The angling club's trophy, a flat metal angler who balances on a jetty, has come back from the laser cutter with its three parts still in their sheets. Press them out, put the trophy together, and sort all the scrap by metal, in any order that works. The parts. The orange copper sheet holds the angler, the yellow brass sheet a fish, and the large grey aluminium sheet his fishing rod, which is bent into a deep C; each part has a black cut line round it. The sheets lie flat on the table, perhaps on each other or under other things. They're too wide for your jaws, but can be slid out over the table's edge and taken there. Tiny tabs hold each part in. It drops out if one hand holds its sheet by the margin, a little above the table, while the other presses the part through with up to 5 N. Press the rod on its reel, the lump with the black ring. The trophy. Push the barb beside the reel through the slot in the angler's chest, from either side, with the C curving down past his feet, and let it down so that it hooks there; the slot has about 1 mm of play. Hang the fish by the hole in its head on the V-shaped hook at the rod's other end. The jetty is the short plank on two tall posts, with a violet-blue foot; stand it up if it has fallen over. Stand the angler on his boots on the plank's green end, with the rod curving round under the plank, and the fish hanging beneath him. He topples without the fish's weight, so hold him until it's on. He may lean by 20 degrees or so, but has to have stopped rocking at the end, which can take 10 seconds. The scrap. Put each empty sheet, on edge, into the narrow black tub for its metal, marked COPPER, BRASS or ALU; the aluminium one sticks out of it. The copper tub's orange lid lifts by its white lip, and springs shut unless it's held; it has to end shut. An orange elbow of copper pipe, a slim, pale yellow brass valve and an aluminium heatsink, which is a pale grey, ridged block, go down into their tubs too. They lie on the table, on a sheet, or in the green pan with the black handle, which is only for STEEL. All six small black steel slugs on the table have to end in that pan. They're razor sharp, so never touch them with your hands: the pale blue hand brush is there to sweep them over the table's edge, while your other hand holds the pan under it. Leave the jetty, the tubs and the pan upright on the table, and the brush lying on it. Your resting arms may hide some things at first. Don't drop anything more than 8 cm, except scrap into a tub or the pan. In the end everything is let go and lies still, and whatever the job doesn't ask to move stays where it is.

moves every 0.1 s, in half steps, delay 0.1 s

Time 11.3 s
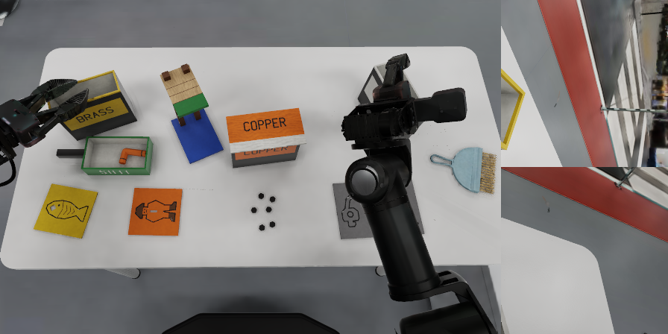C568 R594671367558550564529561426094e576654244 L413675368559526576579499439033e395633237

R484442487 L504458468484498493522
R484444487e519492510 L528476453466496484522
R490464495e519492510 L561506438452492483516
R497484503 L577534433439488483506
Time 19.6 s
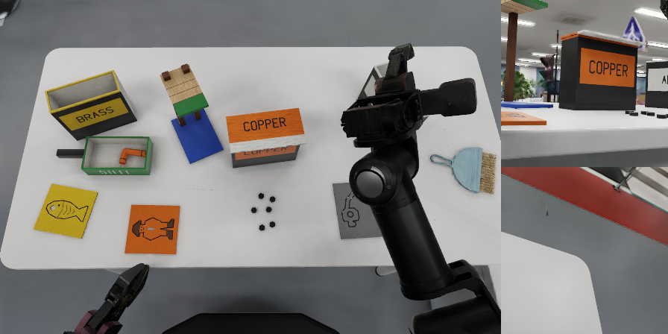C568 R591661364558550564529561426094e580653245 L449704277553495585505600502031e386627211

L505468519460472468523
L512480524455466462517
L509490532454464461507
L511498535452462459500
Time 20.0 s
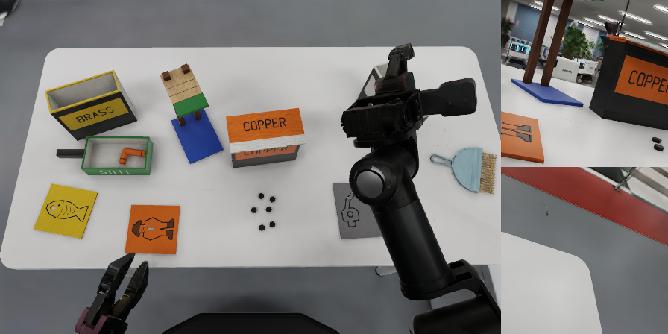C568 R591661364558550564529561426094e580653245 L449699282534512593529593478053e382619211

L508500540454460461500
L510502546456460461500
L508504553458458462500
L509504560458456465500
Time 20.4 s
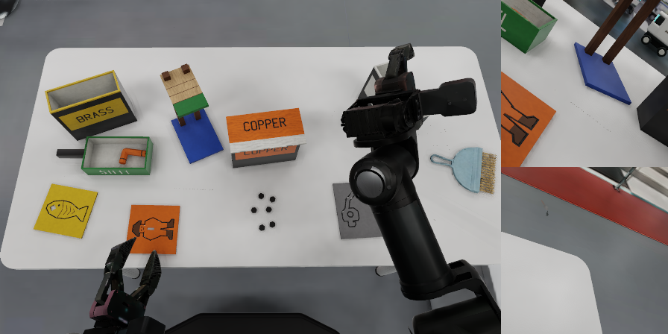C568 R591661364558550564529561426094e580653245 L449703289511540591562568462054e381618213

L512502563456458466500
L507502567454458468500
L504500570454458471500e531552534
L500496571452458475500e542562546
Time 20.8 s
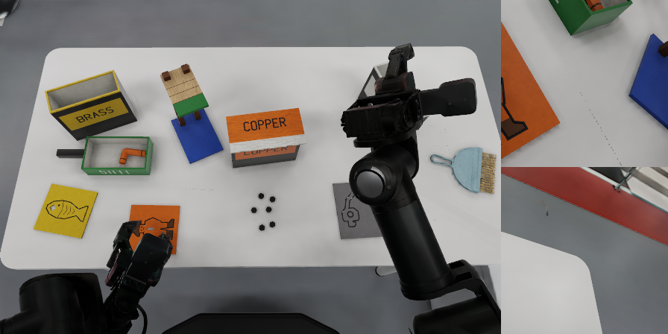C568 R591661364558550564529561426094e580653245 L450707298498572570587535466054e384623220

L494496570452458475500
L490500569452458477500
L488506560451458479500
L490508547465468483500
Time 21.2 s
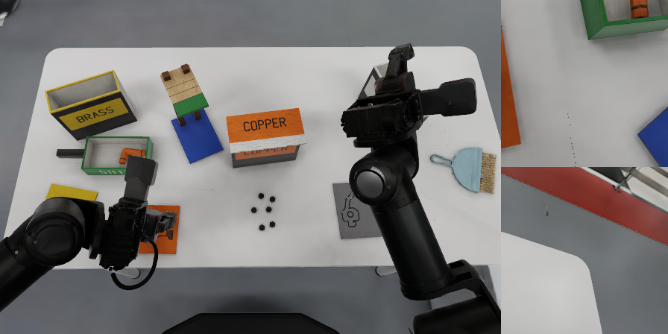C568 R591661364558550564529561426094e580653245 L451709308497594535599508486054e394634232

L490508535477478491500
L495506512487490498500
L500502506
hold
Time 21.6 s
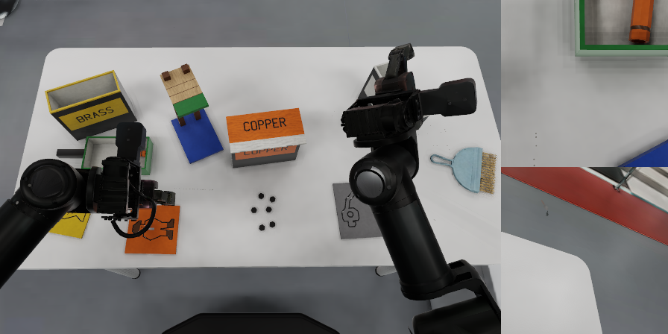C568 R591661364558550564529561426094e580653245 L449710313500598521600501499054e399636241

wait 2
L503506503
L502512506499500498500
L502510506
L501510504
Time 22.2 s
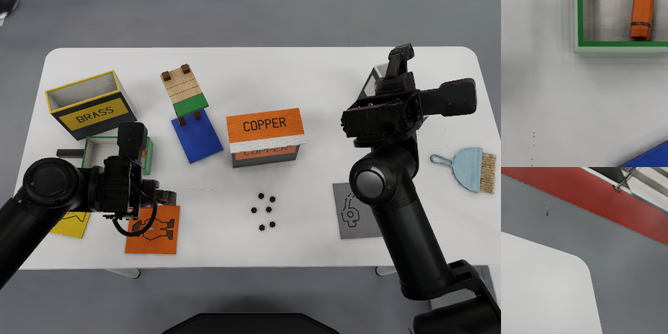C568 R591661364558550564529561426094e580653245 L450712314500598520600500499054e400636242

L504512505e495492507
L503508503e492488506
L497508503
L498512501
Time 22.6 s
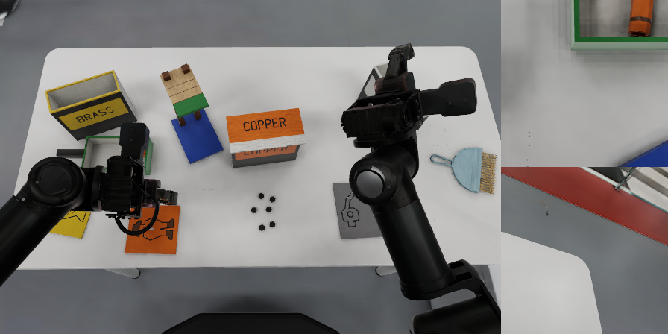C568 R591661364558550564529561426094e580653245 L450713314500598520600500499054e400636243

L500514500
L502516499
L502516499
L500518497
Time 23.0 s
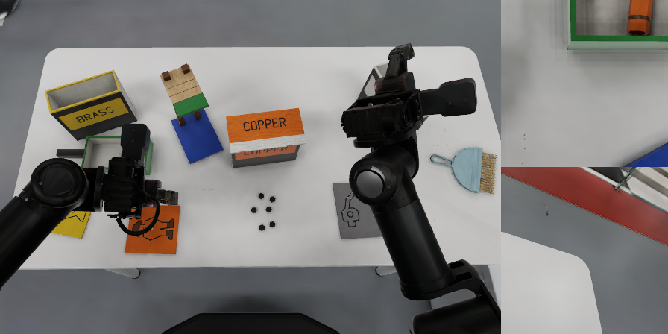C568 R591661364558550564529561426094e580653245 L450715315500598521600500498055e400636243

L500500500
L500500500500500500500
hold
hold
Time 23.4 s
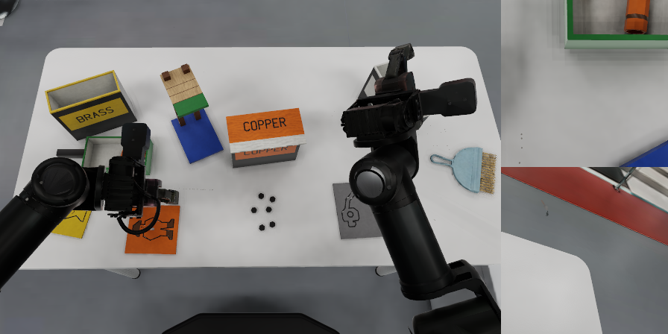C568 R591661364558550564529561426094e580653245 L450715315500598521600500498056e400636243

hold
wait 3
L500502487
L497504474
L498504460
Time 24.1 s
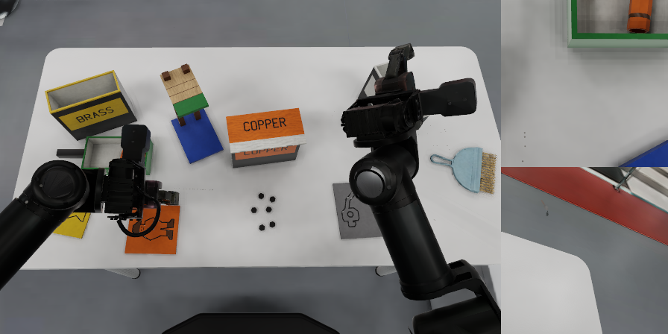C568 R591661364558550564529561426094e580653245 L450715314500598522600500498056e399636242

L497504450
L500506438
L499506430
L500504432
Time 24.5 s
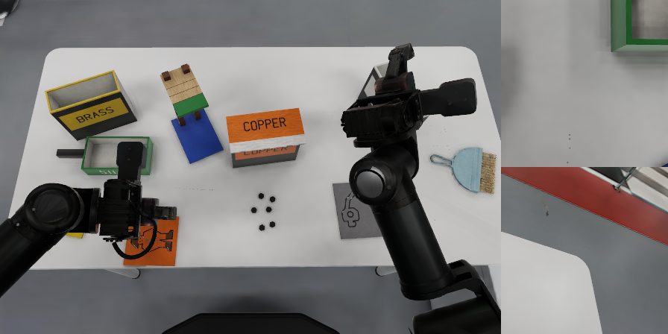C568 R591661364558550564529561426094e580653245 L450715305501597523600500499056e395634235

L500504438
L502480462
L501454483500504500500
L499456483524518513476e471466478
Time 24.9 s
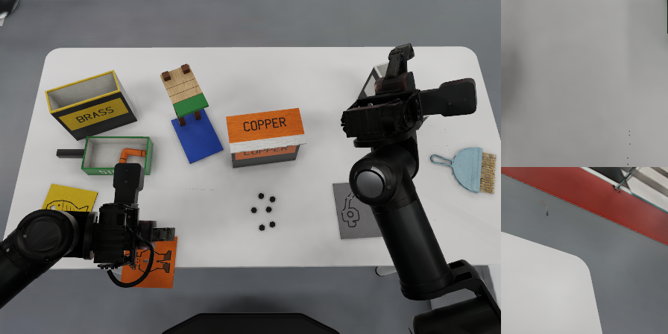C568 R591661364558550564529561426094e580653245 L450713294501598521600500498056e390631228

L497470469546532527476
L514488430546540527482
L512494422546540527493
L509496414546542527500
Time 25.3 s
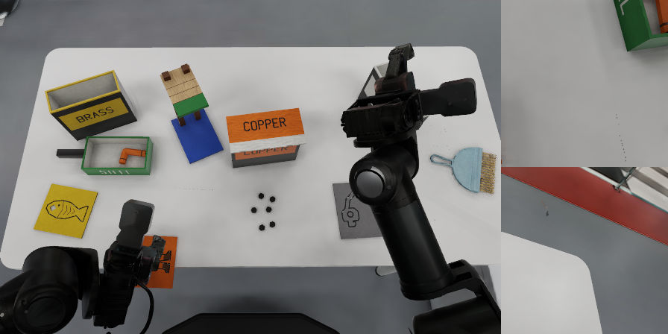C568 R591661364558550564529561426094e580653245 L448706291491583554595523481033e385624219

L506498414543540526500
L506500432525528518500
L503504429527532519500
L496496436542542528500
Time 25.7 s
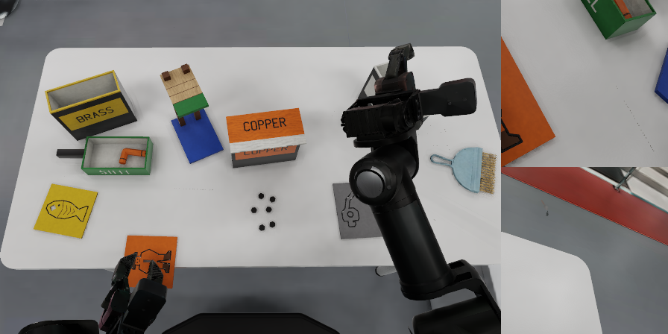C568 R591661364558550564529561426094e580653245 L449703280495562578583546469032e382618210

L491518418537546534500
L488522429537544537500
L485524448539544537500
L487530456538544539500
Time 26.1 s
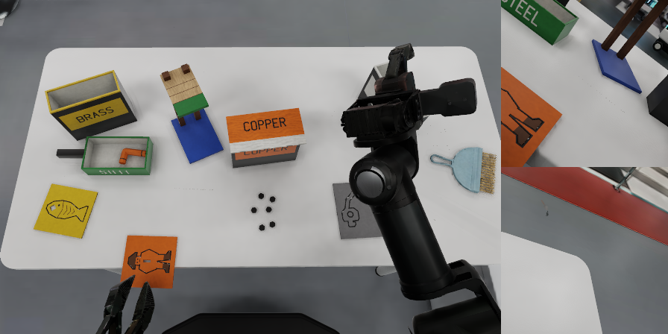C568 R591661364558550564529561426094e580653245 L448703268513534593557575465032e382617205

L484534469540542542500
L485534482543540542500
L484534493543538542500
L484534500544536539500e528542492
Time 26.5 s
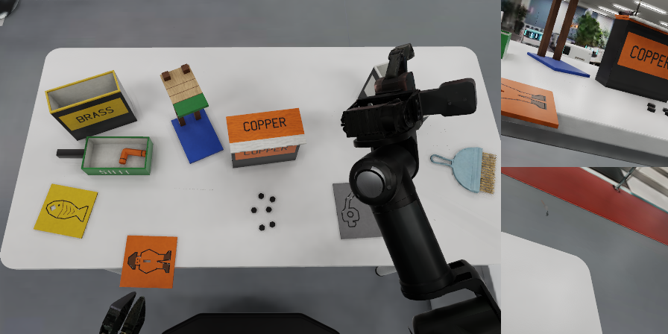C568 R591661364558550564529561426094e580653245 L447708262536511593522595480032e385623203

L487526506534528531500e525534492
L484522509522516523500
L491510505512508511500
L495502507
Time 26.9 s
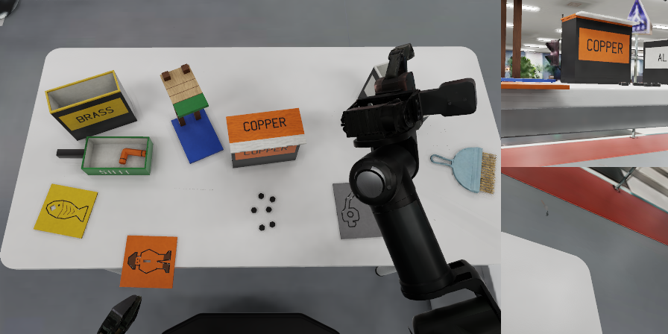C568 R591661364558550564529561426094e580653245 L445713262551501586501600498032e389629202

L498498504
hold
hold
L509498516
L518498527
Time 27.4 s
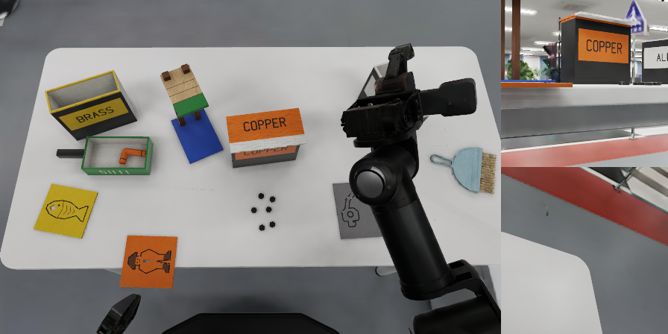C568 R591661364558550564529561426094e580653245 L445713263552501586500600499032e390630202

L523496533
L522496536
L518498534
L516498531
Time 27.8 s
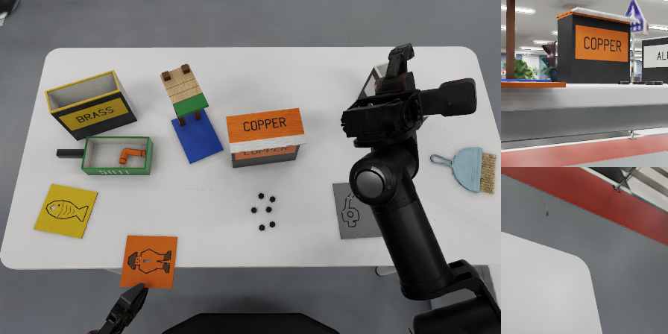C568 R591661364558550564529561426094e580653245 L449713269552501585500600499032e390631204

L508498519503498500468
L504496507502498499468
L501498502500500500478
L498498501500500500495
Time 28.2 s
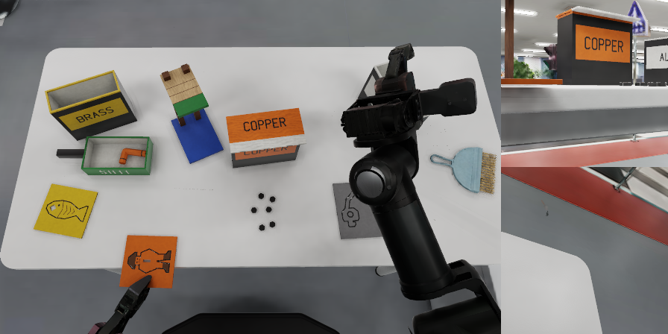C568 R591661364558550564529561426094e580653245 L450713272551500586500600500004e391632204

hold
L503496500
L501496502
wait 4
R478504492498490494460 L500476500
R456508485497480490460 L500454500
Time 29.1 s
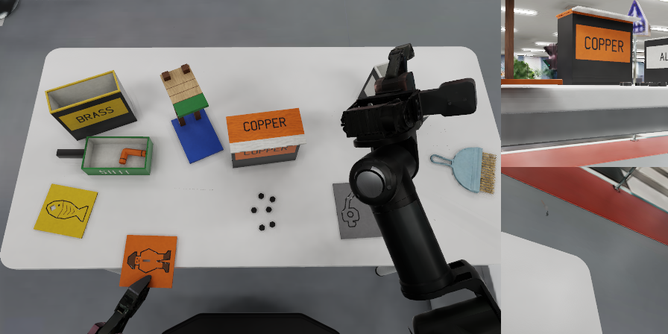C568 R591661364558549565530561427092e581653244 L450712272551500586500600500004e390631205

R419516469496466483460 L505450509498514501496
R394520456493456477460 L513454518497528503496
R381522446492452475460 L518468537497550505496
R383520445492452475460e519508445 L526482546495568507496
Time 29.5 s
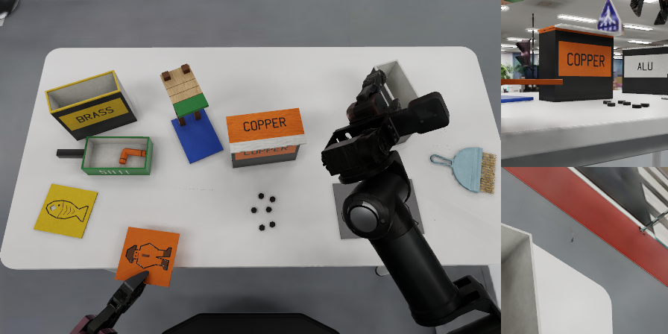C568 R574663358546545577556552436041e586654236 L453703273565502576499600497004e384622209

R382520440491452476466e511508448 L516486560499570511496
R385522435489456481481 L513482565500570513496
R388520435489456481495 L516490568500568513496
R388520432489456481500 L515496574503564513496
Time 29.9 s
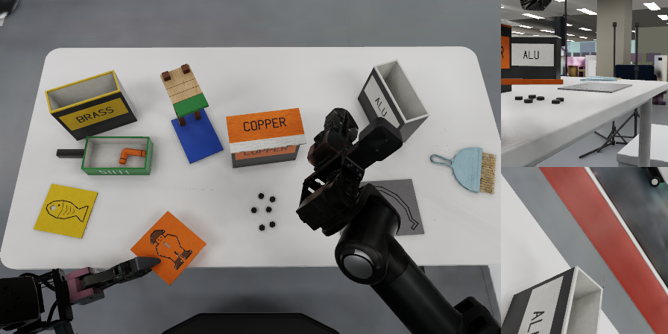C568 R550667346526544586582536456000e590654228 L459701279595510531491599495004e383620224

R388520429489456481500e503502482 L511498566505548509496
R388522429487456482500e494504487 L508500556502532506496
R391526427486458483500 L502504527500514503496
R391526427486456483500 L502500514
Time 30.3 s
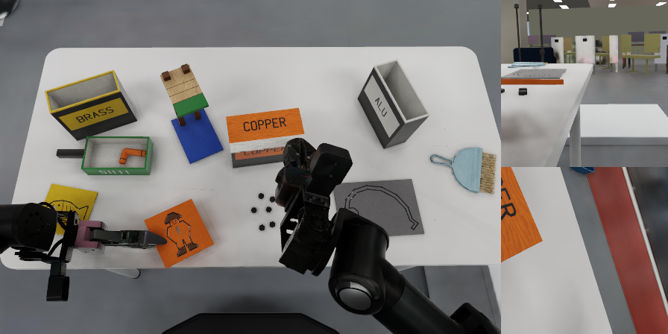C568 R527672332505550586596520482000e592654226 L461701289599515499485599500004e391627242

R395526429487456485500 L497500503
R398528429487456485500e478508511
R397530425487454485500e468510511
R397528425486454486500
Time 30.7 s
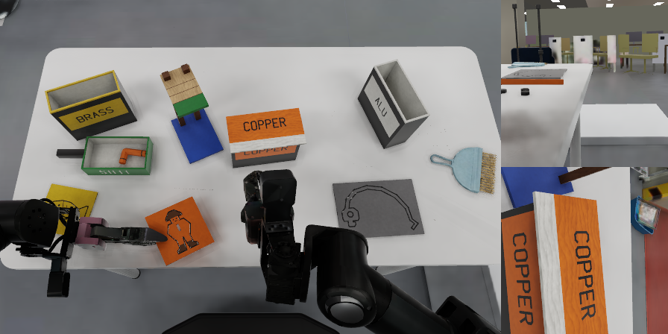C568 R506680316485560579599507513000e589655229 L461701290599515498485599500004e392627243

R401530424486454486500
R404530424486454486500
R407532421487454488500
R411528426488456489500e448504531
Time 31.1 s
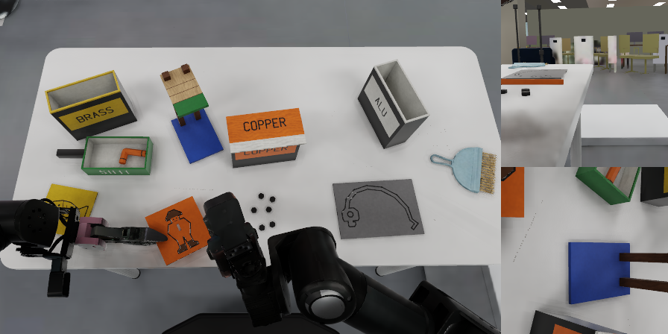C568 R485686300467571563589501546000e582656235 L461701290599515499485599500004e392627243

R434524440488466492500e455502525
R452514459490478495500
R477508482497490497500
R490500495
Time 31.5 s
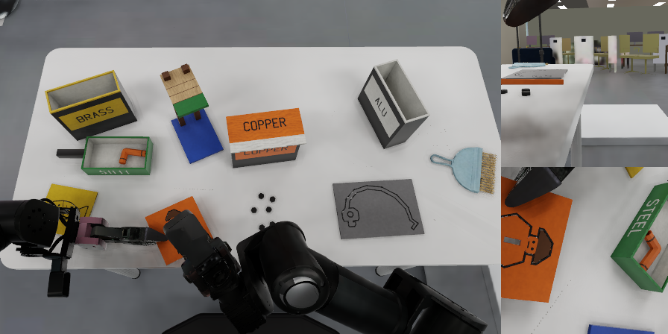C568 R473691289459577550577500564000e574656240 L461701290599515499485599500004e392627243

hold
hold
R492514506
R485528513
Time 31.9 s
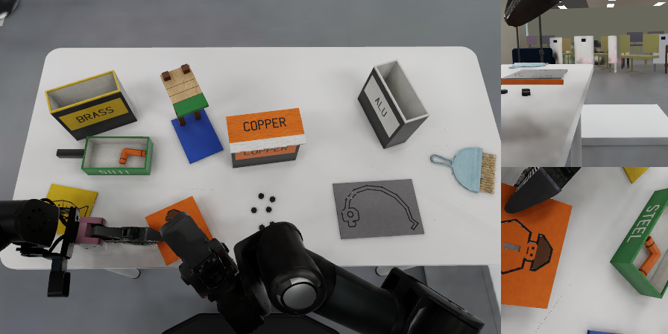C568 R472691289459576550577500564000e574656240 L461701290599515499485599500004e392627243

R482540515
R480542517
R488534510e500492518
R493524504e504492517
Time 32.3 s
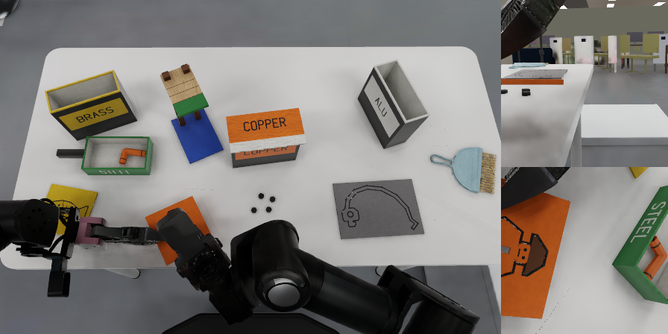C568 R469699292459576550577500564000e573655242 L461701290599515499485599500004e392627243

R498520501
R500520500
R500520500
R502520499
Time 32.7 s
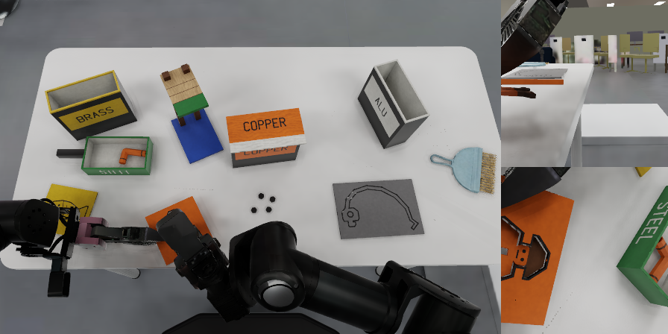C568 R468702293458576550577500564000e574655244 L461701290599516499484599500004e392627243

R502514496
R503510495e504496507
R503508495e504496507
R503508495
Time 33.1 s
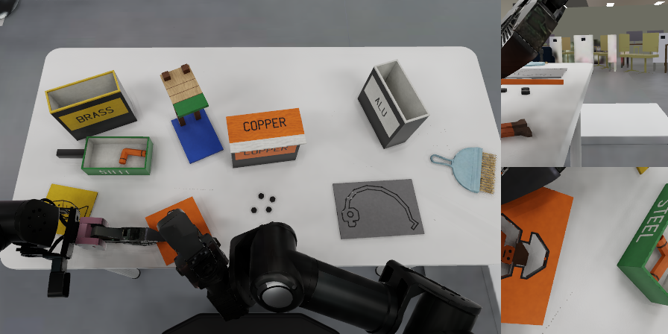C568 R468703293458576550577500564000e574654244 L461702290599516498484599500004e392627243

R503508495
R503508495
R503508495
R503508495
R503482495
R503458495
R524442522515496503524
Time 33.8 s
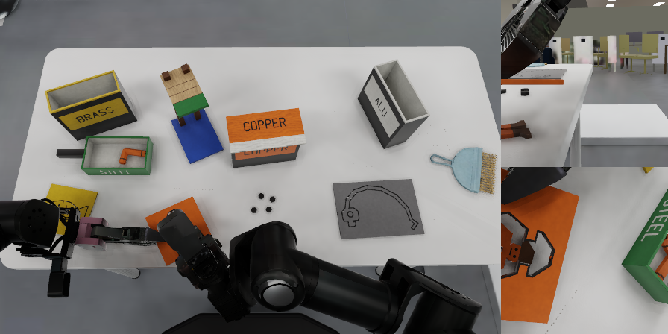C568 R469702292460577549577499564000e576654245 L461701290599515498485599500004e392627243

R549440552534496506524 L500504500
R585462567548494501519 L499506498
R595474566558488501507 L499504498
R607480562560484491500 L500504497
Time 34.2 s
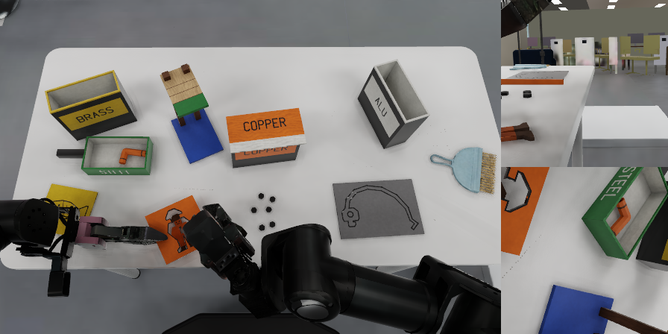C568 R482693304456560567574483564022e590648245 L461701290599515499485599500004e392627243

R608478553562480484500
R599474550562478477500
R599482542558478469500
R589478540558478467500
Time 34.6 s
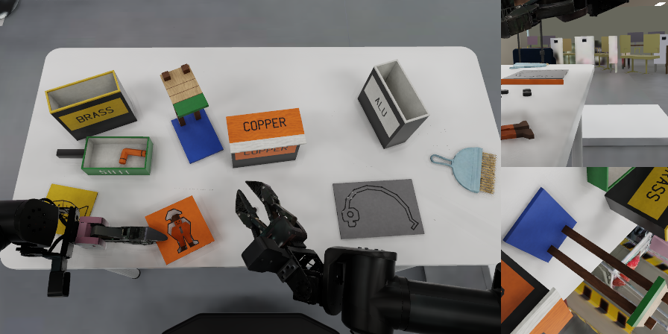C568 R504687316451531582560444557023e612635242 L461701290599515499485599500004e392627243

R589480537557480462500e545454485
R581478534555480459500e537460485
R581480534553484458500
R574478532552484456500
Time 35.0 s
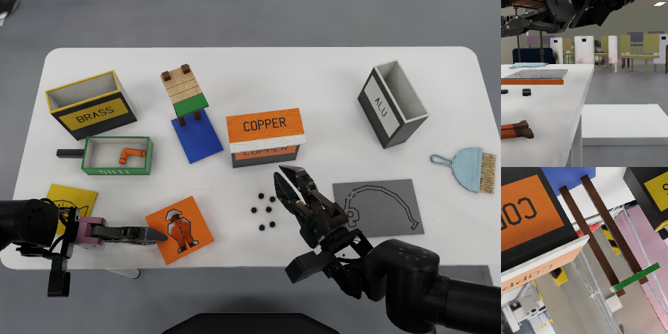C568 R522682324444510582531411532023e622625240 L461701290599515499485599500004e392627243

R570476530550484457500
R553480523538488468500
R537486516525492477500
R514490507512494490500
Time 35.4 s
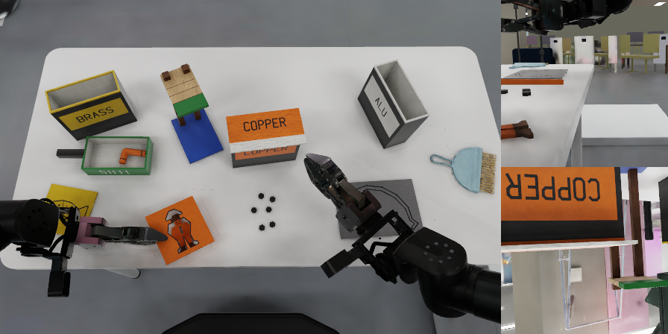C568 R535679329438501578503400504023e626619240 L461701290599515499485599500004e392627243

R504494505
R494496500
R494494500
R494494500
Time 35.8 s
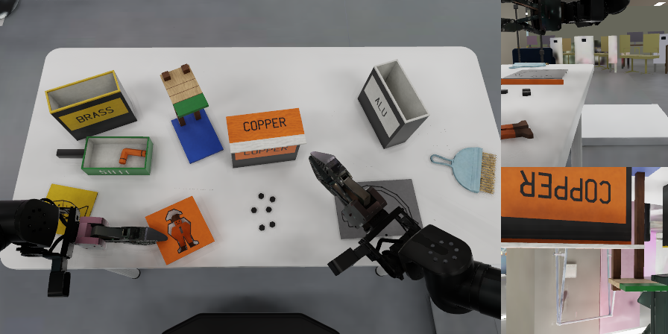C568 R537678329437501577499400501023e626618240 L461701290599515499485599500004e392627243

R494494500
R494496500
R497498500
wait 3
R489502517
R480504535
R476502543
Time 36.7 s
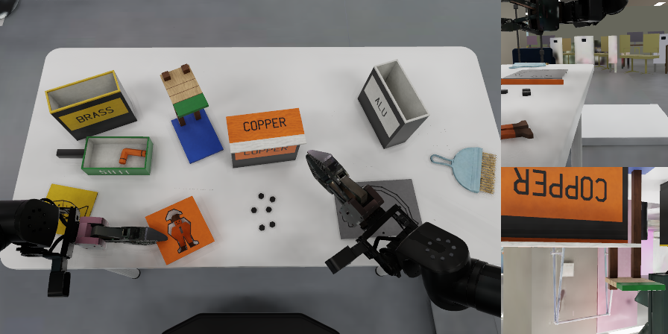C568 R534678331436500577500400500023e625619241 L461701290599515499485599500004e392627243

R478502542
R477500535
R482500531
R491500518500502500477
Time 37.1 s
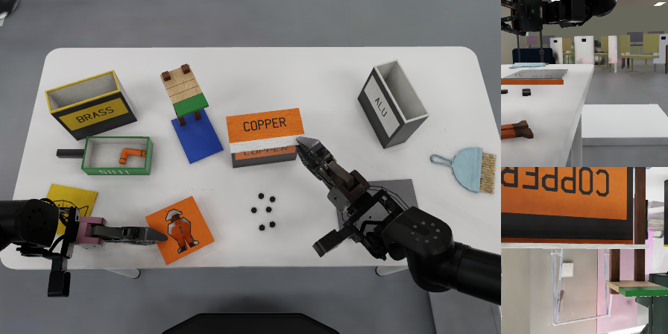C568 R529679338436500577500400500023e621622246 L461701290599515499485599500004e392627243

R499500508500502500477
R503502503500502500485
hold
hold
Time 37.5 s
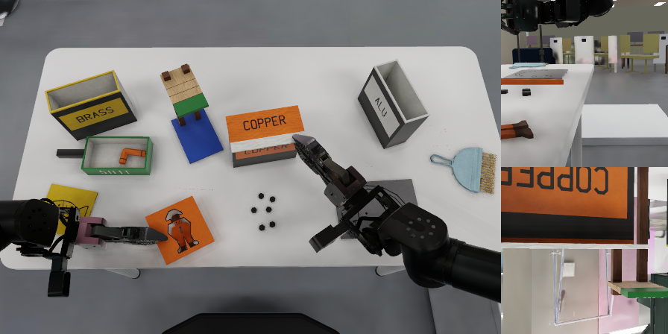C568 R528679340436500577500400500004e620622247 L461701290599515499485599500004e392627243

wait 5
R502492499487500498497
R500484497473500496497
R502476496461500494497
R499470496455500493497
